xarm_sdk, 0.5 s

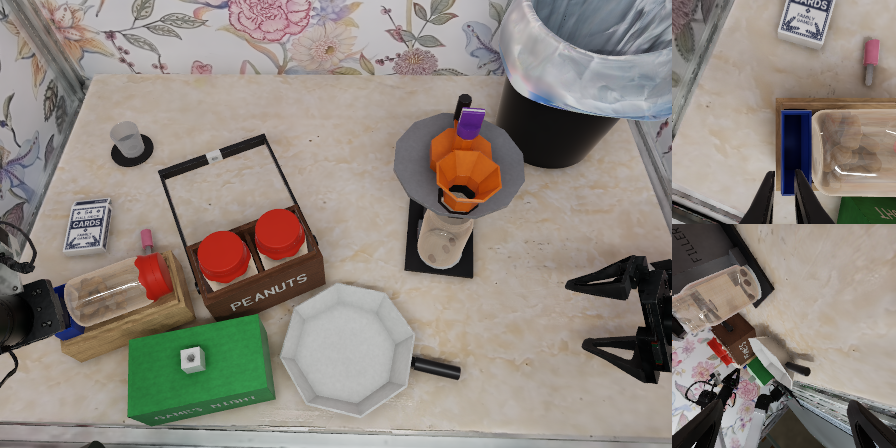R 217 -302 121, 27 73 -62, -61 -37 -70, 92. L 208 405 117, 39 18 -90, 40 -92 -1, 17. Camera 3 -1 710, 51 3 -86, 3 -100 -2
right.set_servo_cartesian([217.2, -302.0, 121.3, -131.4, 20.2, -37.5])
right.set_gripper_position(826)
left.set_servo_cartesian([207.8, 405.3, 117.1, -179.4, -25.4, 23.2])
left.set_gripper_position(150)

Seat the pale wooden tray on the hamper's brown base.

right.set_servo_cartesian([217.0, -301.7, 121.1, -131.4, 20.3, -37.5])
right.set_gripper_position(833)
left.set_servo_cartesian([219.5, 411.0, 93.0, -179.4, -25.2, 23.2])
left.set_gripper_position(143)
